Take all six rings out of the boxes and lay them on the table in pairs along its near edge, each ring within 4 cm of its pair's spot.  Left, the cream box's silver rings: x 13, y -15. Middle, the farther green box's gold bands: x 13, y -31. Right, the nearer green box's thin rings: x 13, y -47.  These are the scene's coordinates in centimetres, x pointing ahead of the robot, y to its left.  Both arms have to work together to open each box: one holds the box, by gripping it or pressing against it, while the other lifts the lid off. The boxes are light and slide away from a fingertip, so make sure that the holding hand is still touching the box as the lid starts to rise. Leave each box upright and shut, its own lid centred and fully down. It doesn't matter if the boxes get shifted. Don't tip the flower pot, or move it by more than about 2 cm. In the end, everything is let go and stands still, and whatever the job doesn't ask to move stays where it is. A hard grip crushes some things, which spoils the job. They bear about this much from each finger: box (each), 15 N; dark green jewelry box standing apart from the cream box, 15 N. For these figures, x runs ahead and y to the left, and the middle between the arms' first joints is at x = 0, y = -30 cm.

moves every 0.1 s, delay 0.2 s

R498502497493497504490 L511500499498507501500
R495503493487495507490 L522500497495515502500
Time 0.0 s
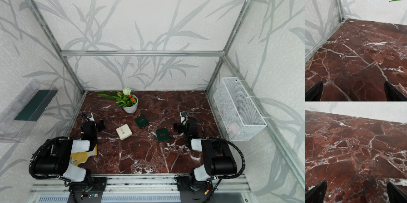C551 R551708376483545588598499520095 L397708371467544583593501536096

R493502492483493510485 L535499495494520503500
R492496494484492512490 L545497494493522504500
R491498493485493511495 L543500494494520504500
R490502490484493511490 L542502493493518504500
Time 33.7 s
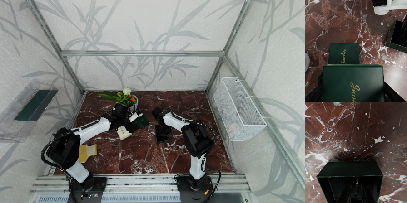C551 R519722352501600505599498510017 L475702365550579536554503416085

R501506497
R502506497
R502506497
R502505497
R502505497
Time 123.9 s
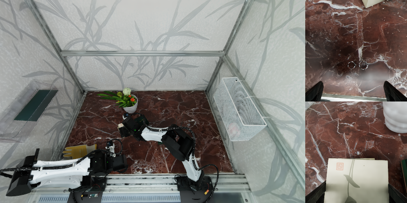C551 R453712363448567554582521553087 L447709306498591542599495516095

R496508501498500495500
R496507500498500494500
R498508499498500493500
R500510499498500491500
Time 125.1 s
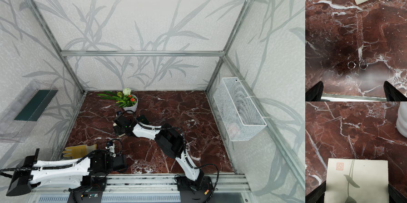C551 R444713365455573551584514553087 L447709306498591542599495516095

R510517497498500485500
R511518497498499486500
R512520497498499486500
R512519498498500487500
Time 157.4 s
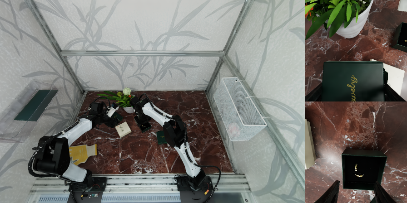C551 R483713370493599512584499554054 L436701374534578552581504442085

R499499501501500500494
R499499500501500501494
R499499501501500501494
R499499500501499501494
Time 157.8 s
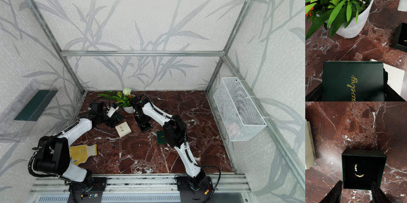C551 R483713370493599512584499554046 L436701374534578552581504442085

R499499500500499500494
R500500500500500500494
R500499499500500500494
R500500499500500500494
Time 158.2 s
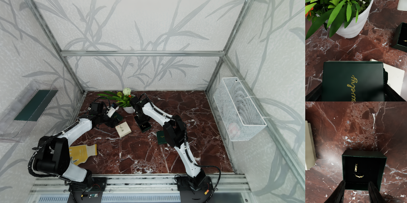C551 R483713370493599513584499554037 L436701374534578552581504442085

R500500499500500500494
R500500499500500500494
R501500500500500500494
R501500500500500500494
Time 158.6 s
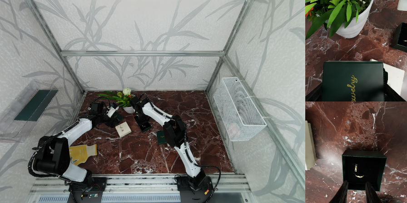C551 R483713370493599513584499554028 L436701374534578552581504442085

R501500500500500500494
R500500499500499500494
hold
hold
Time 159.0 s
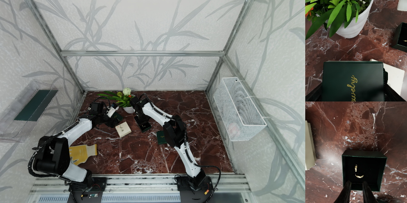C551 R483713370493599513584499554019 L436701374534578552581504442085

R500498500
R500498500
R497506499500501500500
R496514499
R495520499
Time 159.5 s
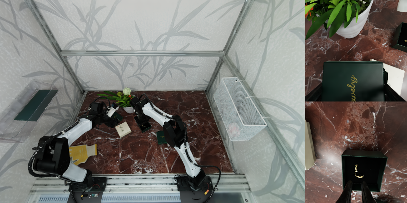C551 R483713370493599513584499554017 L436701374534578552581504442085

R494524500
R494523502
R494523502
R495523501
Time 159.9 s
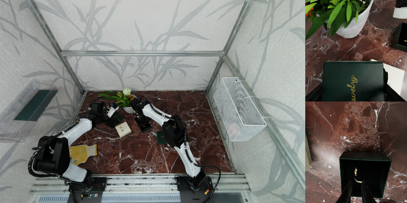C551 R483717370493599513584499554017 L436701374534578552581504442085

R497524500
R498522499
R498521498498502498500
R499521497497502498500
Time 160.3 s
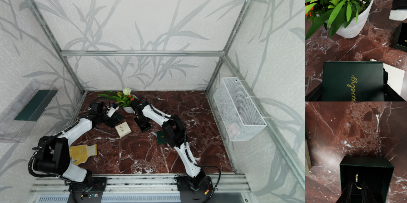C551 R482718371491598515584500554017 L436701374534578552581504442085

R500520497497501497500
R500520496497501497500
R500520496497501497500
R500517497497501497500
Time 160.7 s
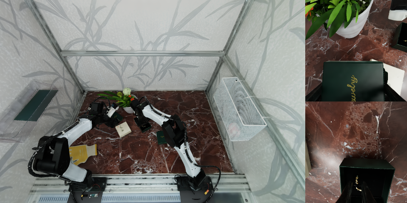C551 R481719372490598515585500553017 L436701374534578552581504442085

R500510498
R501505499499500499495
R501504499499500499495
R501505499499500499494
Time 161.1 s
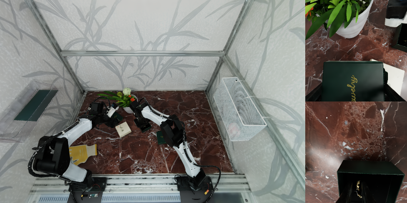C551 R481722371492599514585499553016 L436701374534578552581504442085

R501504499499500499495
R501504499499500499495
R501504499499500499495
R501504498
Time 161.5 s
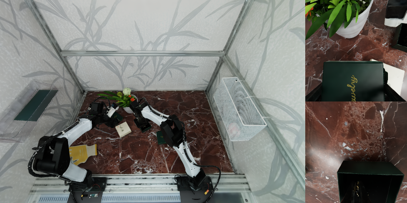C551 R481722371493599514585499552006 L436701374534578552581504442085

R501504498
R501504498
R501504498
R501504498499500500507
R501504498
R501499498
R501495498
R501488498
R500481498
R500472499
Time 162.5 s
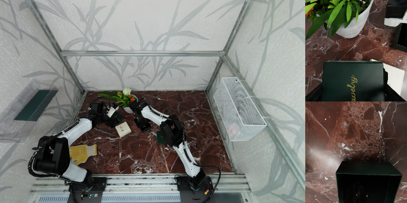C551 R481722372493599515585498552003 L436701374534578552581504442085

R500462499
R499455500
R498451501502500503500
R499460500502500502500
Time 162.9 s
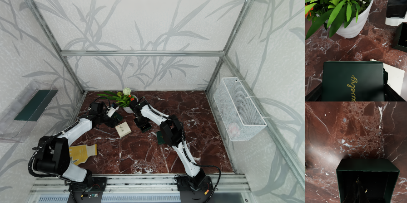C551 R482720371495599512585498552003 L436701374534578552581504442085

R500470499
R502479498
R501482499
R499481501503500503500
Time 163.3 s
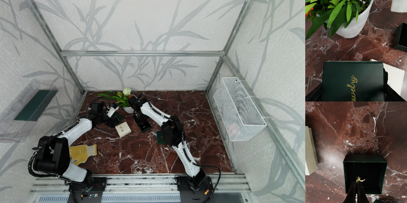C551 R481713371495599512585498553003 L436701374534578552581504442085

R498481503503500503500
R497482503503500503500
R497483503503500503500
R498487502503500503500
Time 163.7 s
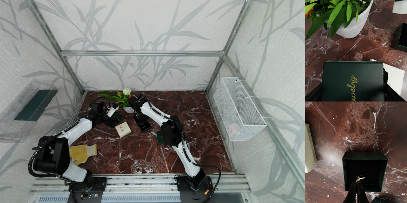C551 R482713371496599511585498553003 L436701374534578552581504442085

R500490501
R500493500
R501498500
R501504500
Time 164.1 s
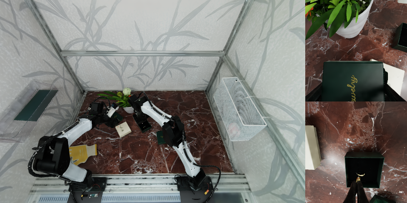C551 R481709371493599513585499553003 L436701374534578552581504442085

R501507500
R500505501
R499503501
R499502501
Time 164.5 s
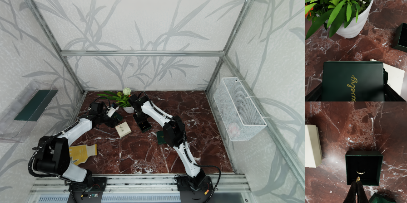C551 R482708371493599513585499553003 L436701374534578552581504442085

R500503501
R500502500
R500502500
R501502500
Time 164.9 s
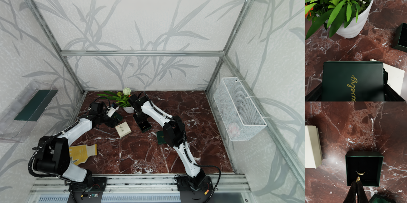C551 R481708371493599514585499553003 L436701374534578552581504442085

R501502500
R501499490503494495500
R501495480508489492500
R501490467510485489500
R499477462514483491500
R498471471515485494500
